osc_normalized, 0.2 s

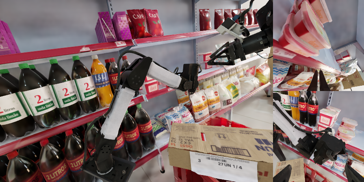R 338 -87 752, 22 93 -28, 97 -18 14, 91. L 539 69 621, 90 42 -10, 29 -43 86, 2. Camera -210 -28 813, 83 48 -28, 45 -88 -19

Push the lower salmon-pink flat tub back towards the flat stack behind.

[0.000, 0.000, 0.000, 0.000, 0.000, 0.000, -1.00, -0.022, 0.015, -0.015, 0.192, 0.115, -0.027, 0.95]
